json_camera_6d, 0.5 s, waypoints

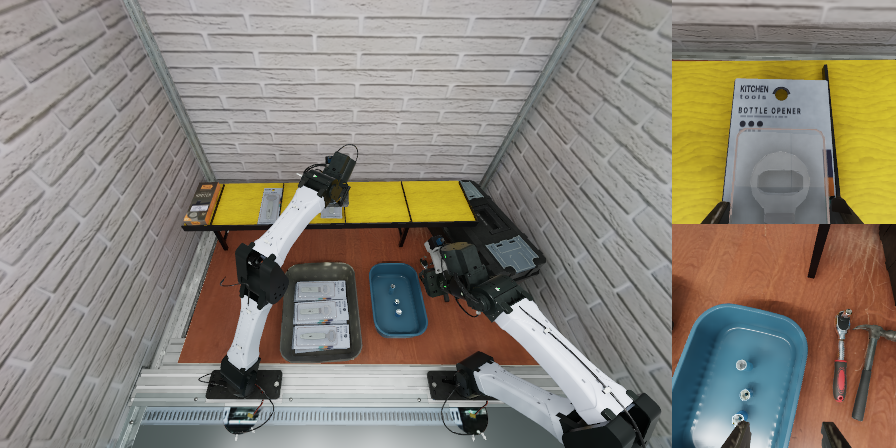R 264 144 771, -17 1 99, 96 -20 17, 42. L -15 -87 881, 0 -3 100, 100 0 0, 50. Camera 886, 1 -63 -78
{"right": {"position": [0.264, 0.144, 0.771], "rotation": [-0.203, -0.979, -0.024, 0.965, -0.205, 0.166], "gripper": 0.042}, "left": {"position": [-0.015, -0.087, 0.881], "rotation": [-0.003, -1.000, -0.025, 1.000, -0.003, 0.000], "gripper": 0.050}}

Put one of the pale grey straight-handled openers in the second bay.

{"right": {"position": [0.264, 0.144, 0.771], "rotation": [-0.203, -0.979, -0.024, 0.965, -0.204, 0.166], "gripper": 0.042}, "left": {"position": [-0.012, -0.095, 0.896], "rotation": [-0.017, -0.999, -0.035, 0.999, -0.018, 0.028], "gripper": 0.048}}
